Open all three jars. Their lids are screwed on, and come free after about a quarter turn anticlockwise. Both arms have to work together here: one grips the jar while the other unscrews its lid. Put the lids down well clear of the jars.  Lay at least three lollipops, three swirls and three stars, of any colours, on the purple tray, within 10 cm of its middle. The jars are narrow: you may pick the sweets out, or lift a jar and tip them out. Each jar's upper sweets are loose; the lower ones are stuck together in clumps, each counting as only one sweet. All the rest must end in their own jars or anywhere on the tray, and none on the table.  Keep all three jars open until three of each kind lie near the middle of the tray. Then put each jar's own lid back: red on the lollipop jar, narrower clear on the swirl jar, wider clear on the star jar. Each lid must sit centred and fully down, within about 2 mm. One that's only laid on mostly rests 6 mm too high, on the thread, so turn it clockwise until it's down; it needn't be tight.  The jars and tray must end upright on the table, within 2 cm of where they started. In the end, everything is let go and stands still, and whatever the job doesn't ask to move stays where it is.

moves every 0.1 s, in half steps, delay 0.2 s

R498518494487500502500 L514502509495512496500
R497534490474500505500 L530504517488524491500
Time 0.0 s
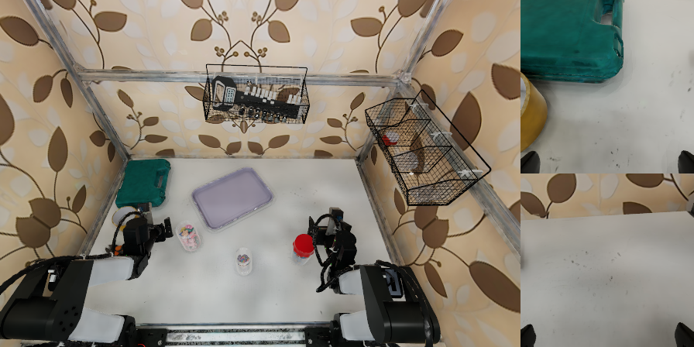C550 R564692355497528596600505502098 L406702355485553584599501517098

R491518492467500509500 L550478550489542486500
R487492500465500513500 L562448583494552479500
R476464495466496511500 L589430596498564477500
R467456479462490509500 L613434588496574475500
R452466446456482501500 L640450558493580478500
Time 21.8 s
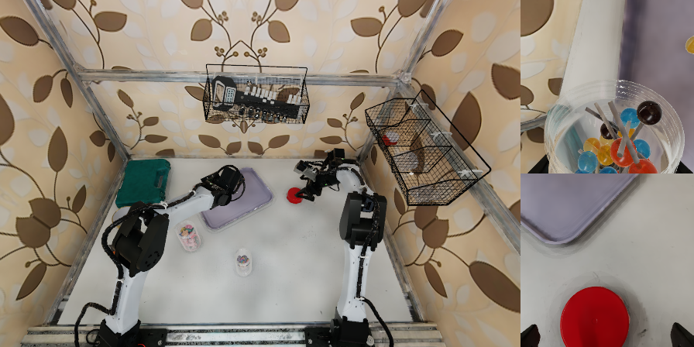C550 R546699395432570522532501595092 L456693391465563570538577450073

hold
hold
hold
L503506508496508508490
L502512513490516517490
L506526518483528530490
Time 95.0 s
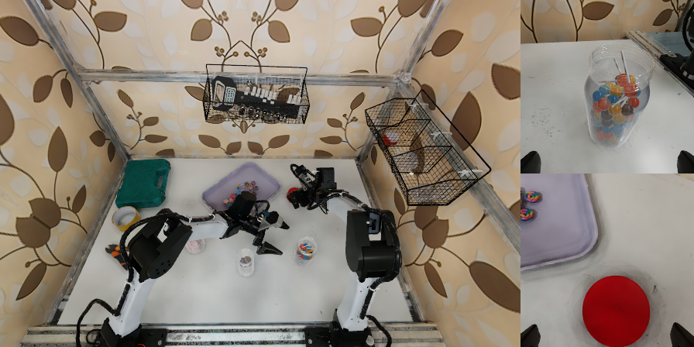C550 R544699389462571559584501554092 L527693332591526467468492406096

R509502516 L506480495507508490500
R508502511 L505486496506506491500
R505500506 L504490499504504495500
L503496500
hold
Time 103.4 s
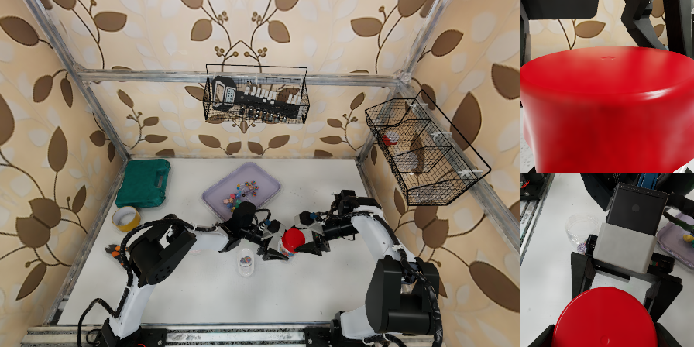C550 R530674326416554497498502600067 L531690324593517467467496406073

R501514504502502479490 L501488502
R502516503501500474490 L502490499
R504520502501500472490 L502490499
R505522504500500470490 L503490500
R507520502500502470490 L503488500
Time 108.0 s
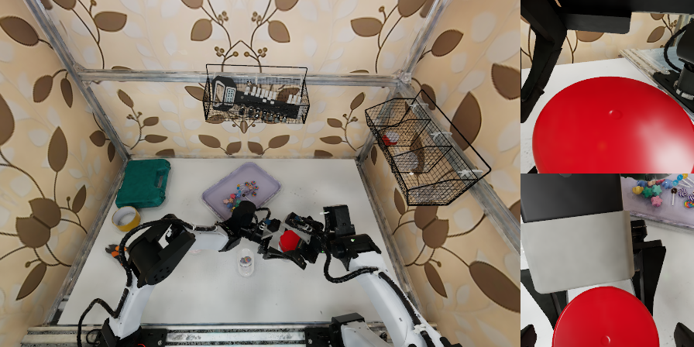C550 R529678326437570533547501588097 L531688325593516468467499405073

R511436492500496497500
R535438527506504495500
R559452556508512491500
R581478592503520490500 L505510486496512505490
R588496614497524492500 L509520476492524509490
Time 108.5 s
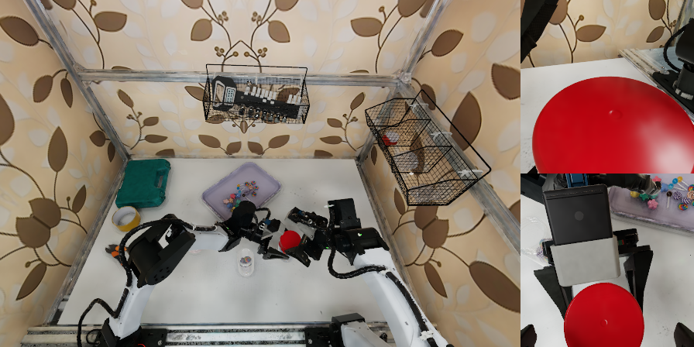C550 R532670327439571534549500587097 L531688325593516467467498406073

R573508635496522498474 L533516478492536506490
R554510647498520501474 L554506485496544501490
R525514658502514503461 L564500489502542493490
R507518664505514506474 L560500490506536491490
R492532663505514504460 L536512488506524491490
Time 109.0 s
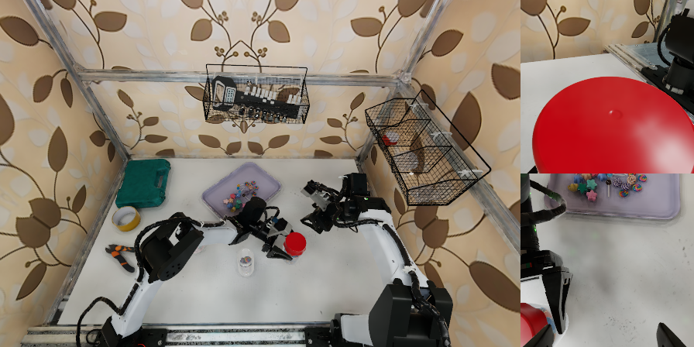C550 R545673354446575539562505578060 L539691325586517451451495413073

R483542658503516500473 L517520492506514491490
R471552652504516495466 L502524493504508495490
R469560650504518492479 L501522494504506495490
R472566646504520492494 L503510498504504495490
R470570644504522492500 L504510499
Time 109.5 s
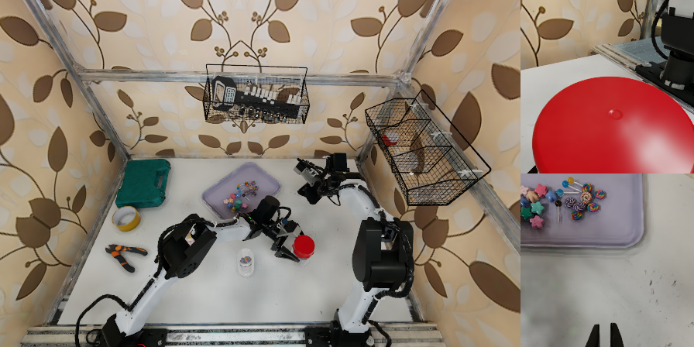C550 R541684380448575540567507574003 L543695323581516444444498417073

R469572643505522494500 L503510500503502498526
R465574641508520497500 L503512500502500499526
R468570624509518498500 L504512502502500499519
R470566607509516498500 L504508502
R479548578507512500500 L488494524502488503500
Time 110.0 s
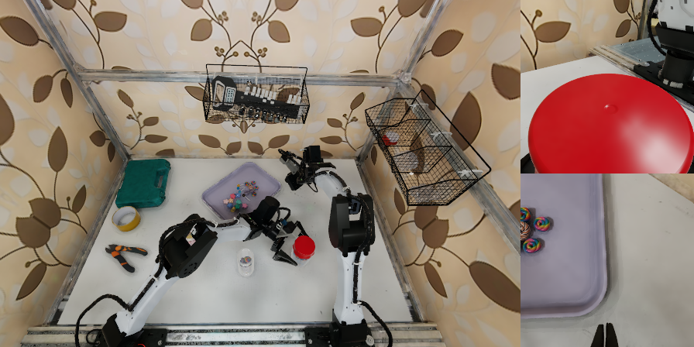C550 R532700406454577545574504568000 L543696323581514443442500418097

R484532559509508498500 L475480546505474506500
R495514536506506498500 L431470554505460516500
R500504527506504498500 L391454561504450525500
R504500522504504499500 L382422596514446525500
R505504516 L392410623522448523500
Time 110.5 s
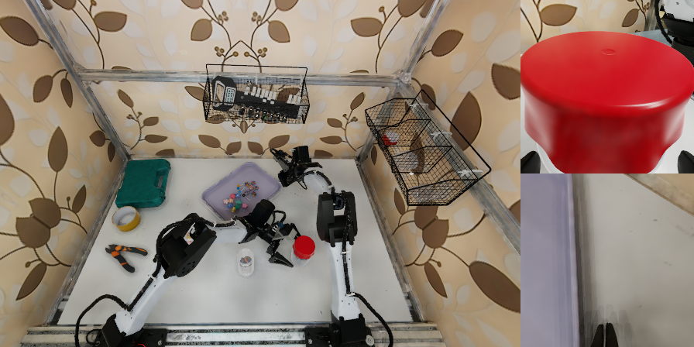C550 R527709417457576549577502564000 L534701325585521452453492412097

R505510514 L384424612518456524500
R506514511 L367448582507462530500
R504512509 L348456533494468529500
R505506506 L336456495489470528500
R503498508 L330462462486472525500
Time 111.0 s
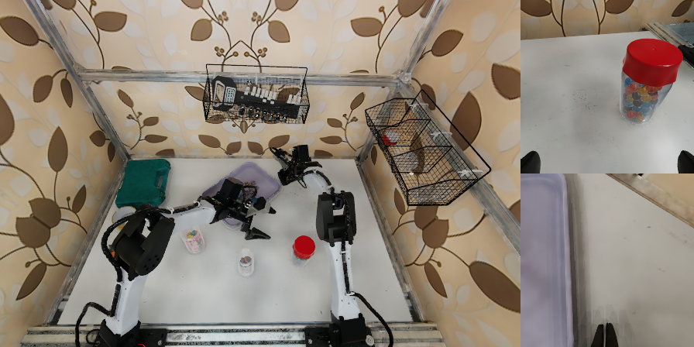C550 R528709418457576549577502564000 L514687345592533478478498403097

R502492506 L333466450487472522500
R501494504 L331474454490468520500
L330480459494464519500
L331484464502460519500
L332486465507458520500
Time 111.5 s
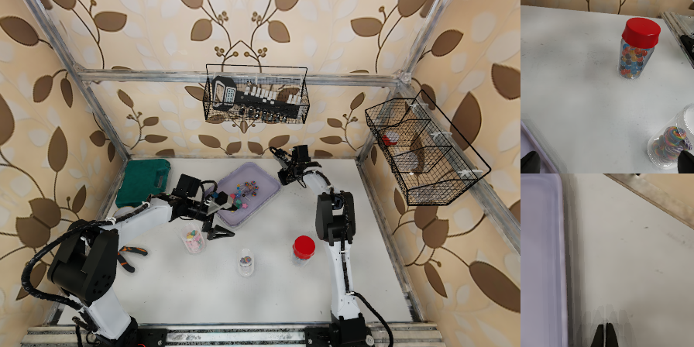C550 R528709419458576550577501563000 L481678342590543495499490400097

L333500460513454520500
L335514456516452521500
L363546450507458522500
L391568451498466521500
L436570458489478516500
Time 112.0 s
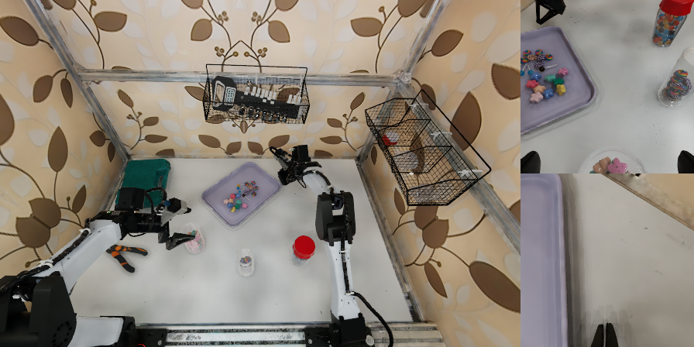C550 R528709419458575550577501563000 L444677337581550531535501406097

L461562464486486511500
L482534476493494508500
L490518483496496505500
L492512486496496505500
L490508487497496502500
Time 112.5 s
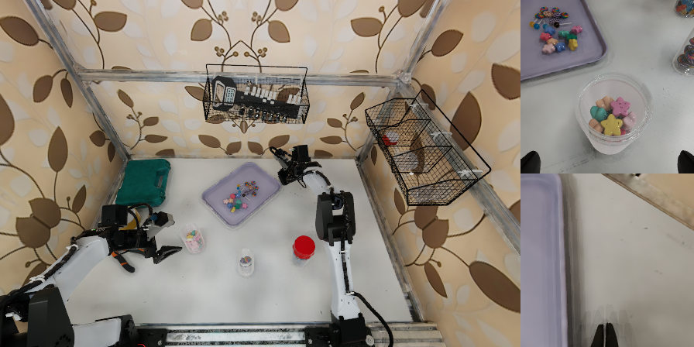C550 R528709419458575550577501563000 L437686333575556534542499409097

L490508487497496502500
L493508488
L496506488
L498502491
L498500494
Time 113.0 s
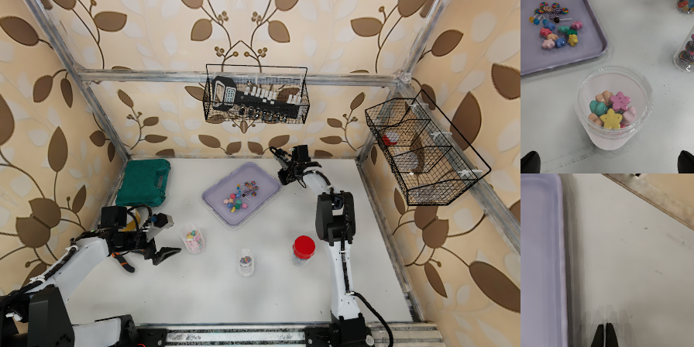C550 R528709419458575550577501563000 L436687332575557535543499410097

L498500497
L499502496
hold
hold
hold
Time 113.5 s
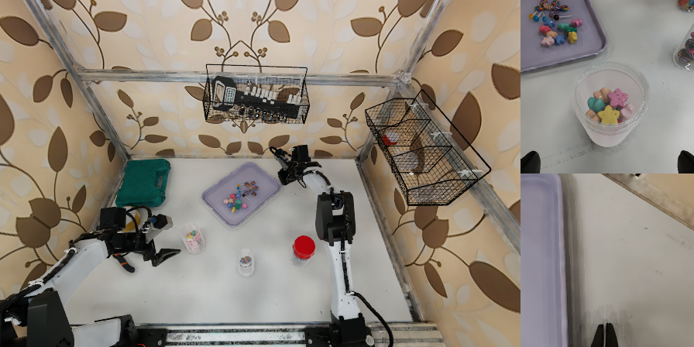C550 R528709419458575550577501563000 L436687331574558535544499410097

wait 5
R497502500503500500500
R493506498506500501500
R490506490
R488492487
R483484480
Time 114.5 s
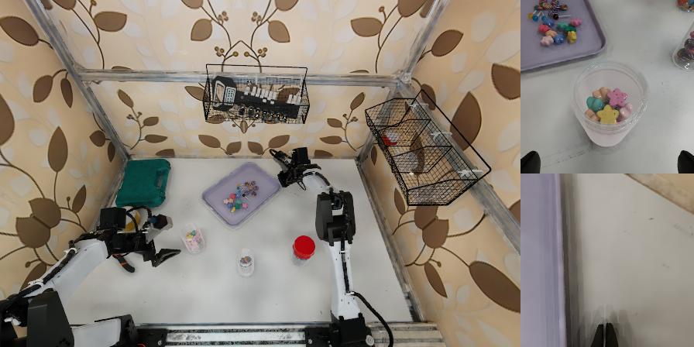C550 R528713418458575550578501563000 L436687331574558535544498410097

R478486471
R474486465
R471486462
R471486462 L506504515503498500500
R473486460496500498500 L513508530507494502500
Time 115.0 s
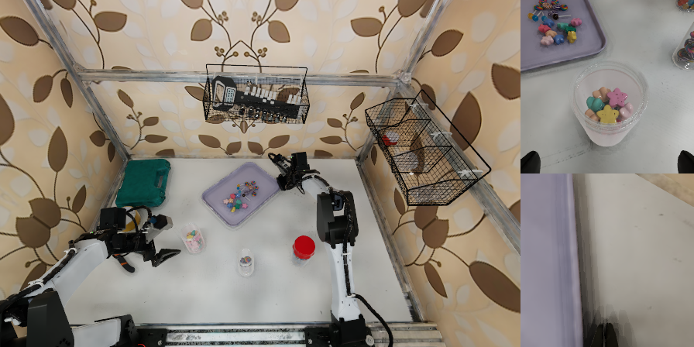C550 R526713415458573553578500563000 L436687331574558535544498410097

R470486460 L527518537507494502500
R469486458 L537526537506496501500
R468486457 L541532539
R469486458 L541534539504496499500
R471488457 L539532529503498500500
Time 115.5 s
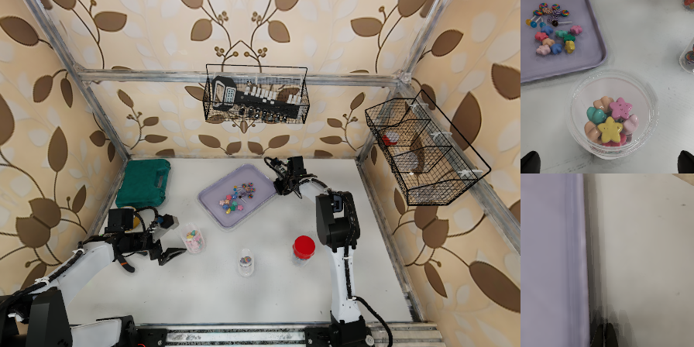C550 R523713409459574553579499562000 L440690333573558536544500410097

R473488458496496501500 L536532518500500500500
R478488467496496501500 L522520516
R483488478 L512510516
R485488484 L504502515
R485488484 L504502512
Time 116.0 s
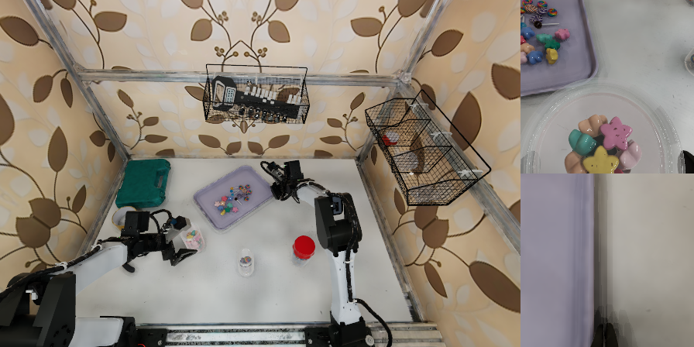C550 R520713404459574553578499562000 L446697335574558534544497410097

R485488484 L504502509
R485488484 L504504509
R488488484 L505504506
R492488489 L504502505
R498488497
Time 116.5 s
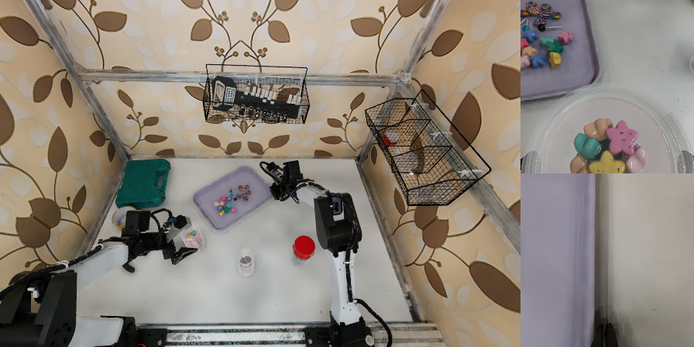C550 R519713403459575552578500563000 L447697336574558535544498410097

R501488502
R502488506
R500488507
R500490507
R500490507
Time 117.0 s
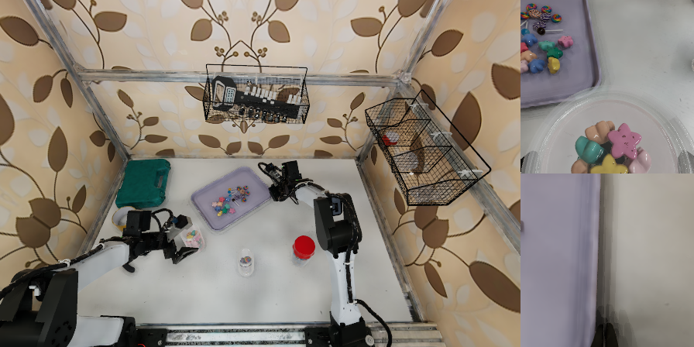C550 R518713401459576550577501563000 L447697336573558536544499410097

R500490507
R500492507
R502494506
R500496507
R500496507
R499496506
R499496506
R499496506
R501496504
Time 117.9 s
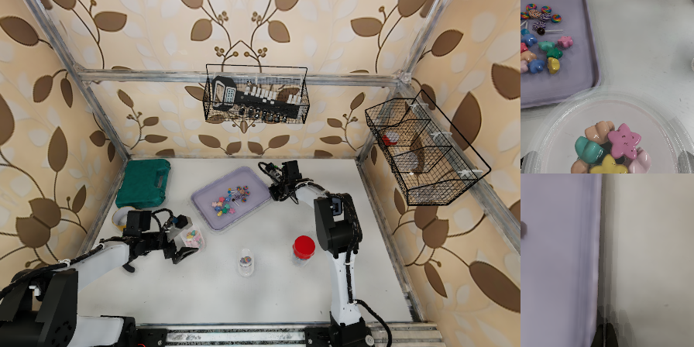C550 R518712401458576550577501564000 L447697336573558536544499410097

R500498503
hold
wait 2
L505500504500500500489
L509500506500500500489
L509498506500500500460
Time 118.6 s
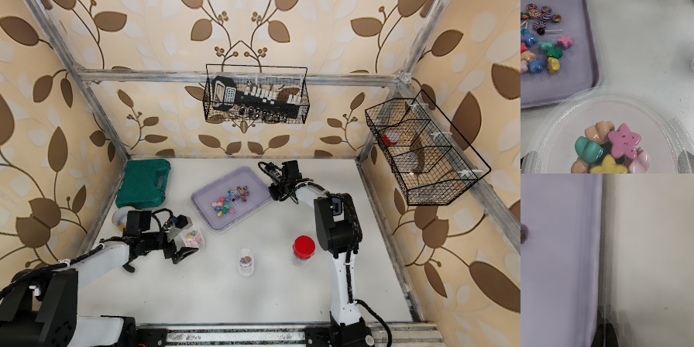C550 R518712401457575550577501564000 L447697336573558535544499410095

L504496509503500500461
L500492510503498500478
L499494508503498500483
L499494508503498500483
L499494508503500500483
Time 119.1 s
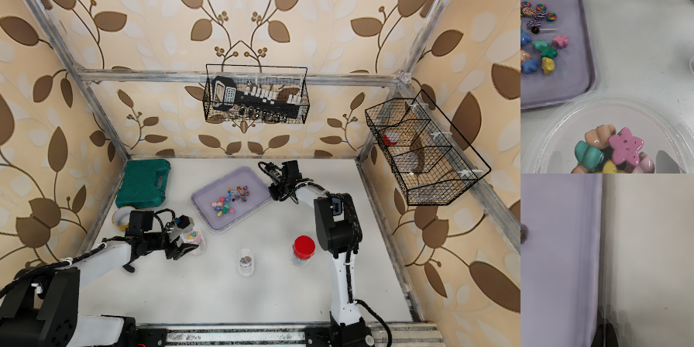C550 R518712401457575550577501564000 L448698336574559534544498410065

R513500500496498498500 L498480504503504500490
R524502499493496498500 L498468497503508500490
R542474493492498499500 L483474508506506498490
R560452483490500497500 L470484517508502497490
R553430468492500499500 L470502513505500494490
R540406463 L481516504502500493490
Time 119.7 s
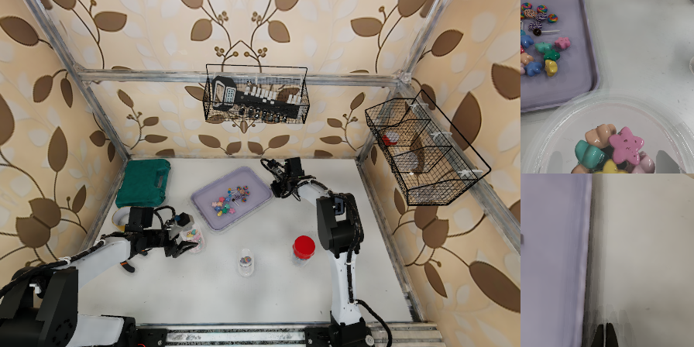C550 R521708403458575551577501563000 L447696337573560534543498410065

R518420464500496500500 L495510496502504493490
R509450468 L501502494505506494490
R502492473493494498500 L500502490502504493531
R502522476489496498500 L500502490501504494531
R502528479489496498500 L500502490501504494522
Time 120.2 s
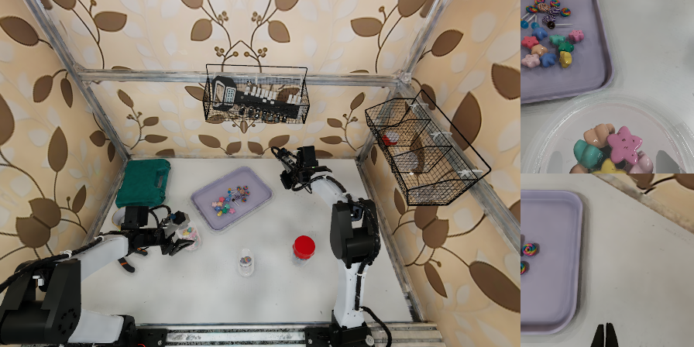C550 R528689401458572555578498562000 L444698340572559535545499411073

R501526482489496498500 L500504487
R501526482489496498500 L499506488
R501526482490496497500 L502506489
R502522486492498499500 L494496472493504500500
R502520489494498499500 L485488454488508501500
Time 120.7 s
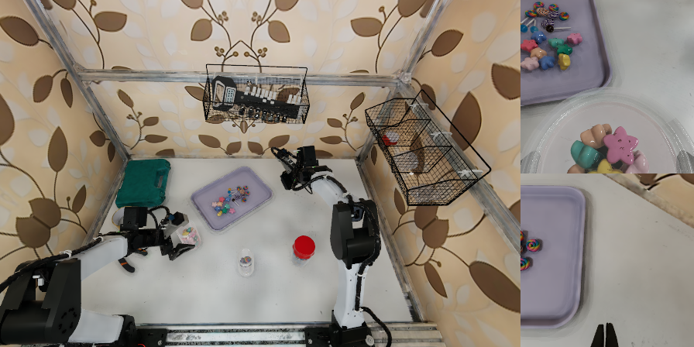C550 R528690400458574553578499563000 L444698339574558535544499410095

R501518492 L469466448488506501500
R502516493 L457440452493504500500
R502514496 L453420467499502498500
R503510498 L455412473502502499500
R502508499 L467426482502502499500
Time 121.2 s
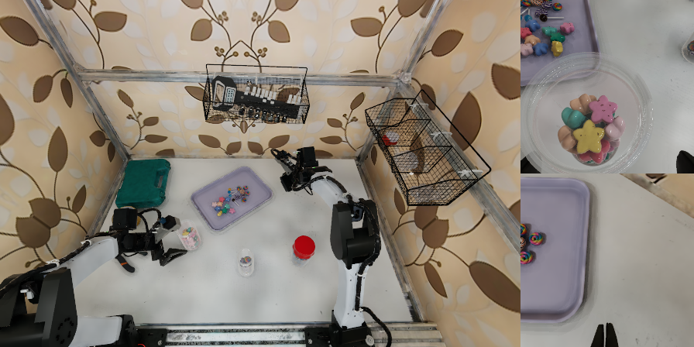C550 R527691398458575551577500564000 L437694333574559532543496410095

R501506502 L474440489503500500500
L490462490
L497474490
L503480490
L501480494
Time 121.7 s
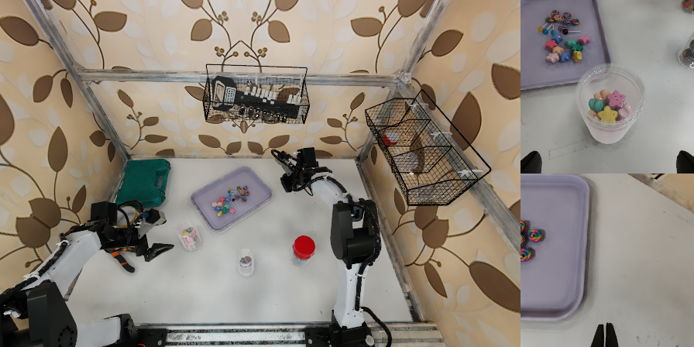C550 R528692398458575550577501563000 L431683333573558535544499410095

L500480497
L502480499
L500482500
L500488500
hold
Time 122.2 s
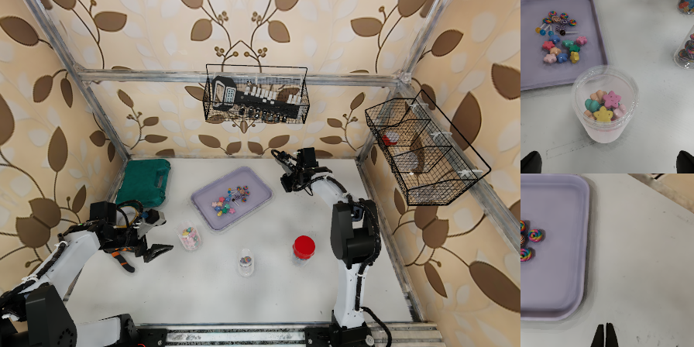C550 R528692398458575550577501563000 L431681332573558535544499410095

hold
hold
hold
R500496503
R500496503
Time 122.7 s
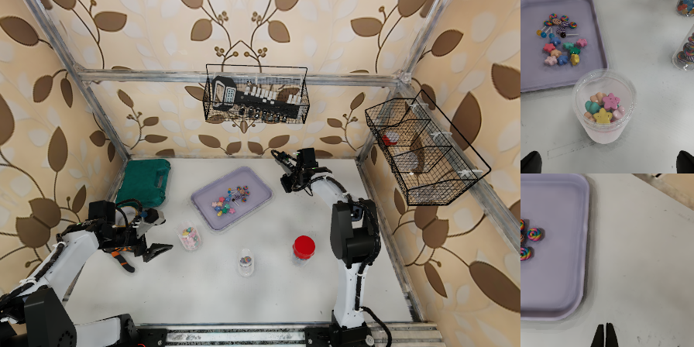C550 R528693398458575550577501563000 L431681332574558535544499410095

R500496500500500500540
R500496500500500500540
R500496500500500500540
R500496500500500500540
R500496500500500500540
R500496500500500500532
R500496500500500500516
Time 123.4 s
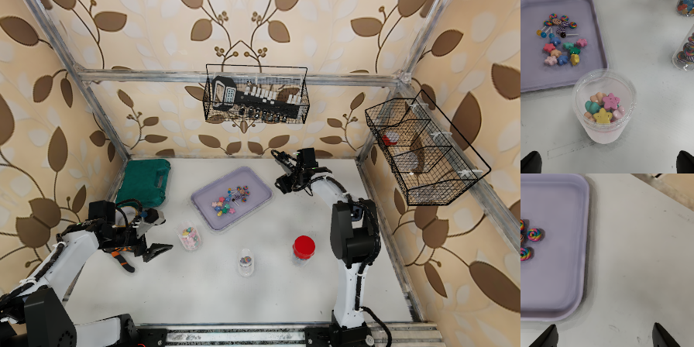C550 R528693398458575550577501563073 L431681332574558535544499410095

R500496500500500500506
R500498500
R500498500
hold
hold
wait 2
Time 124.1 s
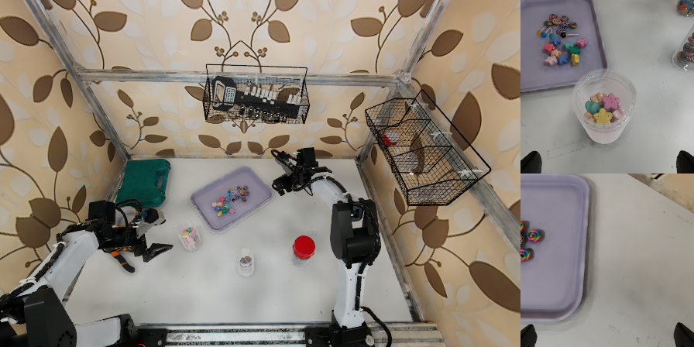C550 R528692398458575551577501563097 L431681332574558535544499410095

hold
hold
hold
hold
hold
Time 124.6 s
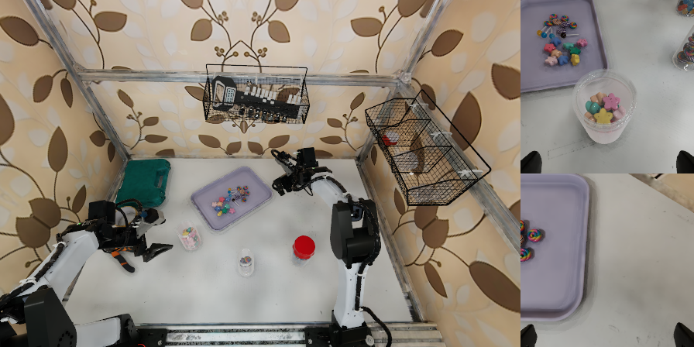C550 R528692398458575550577501563097 L431681332574558535544499410095

hold
hold
hold
hold
hold
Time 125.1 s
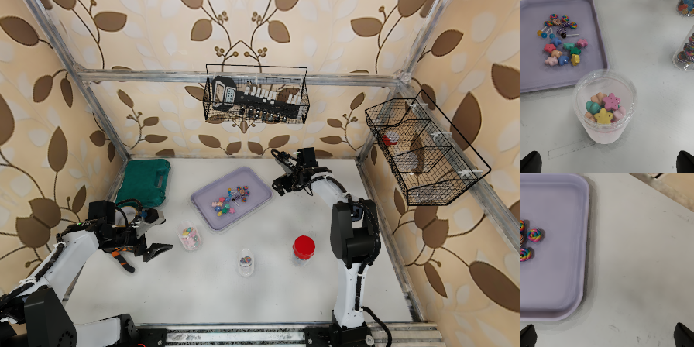C550 R528692398458575550577501563097 L431681332574558535544499410095

hold
hold
hold
hold
hold
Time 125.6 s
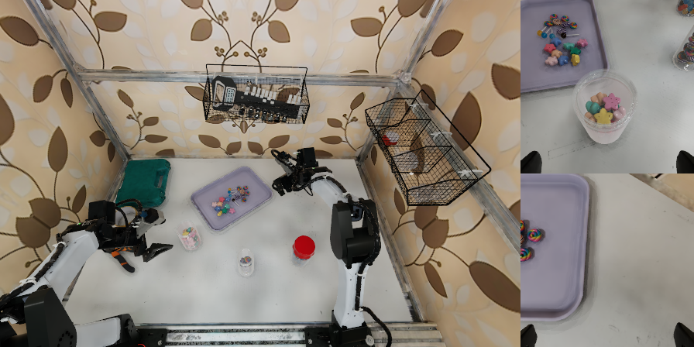C550 R528692398458575550577501563097 L431681332574558535544499410095

done
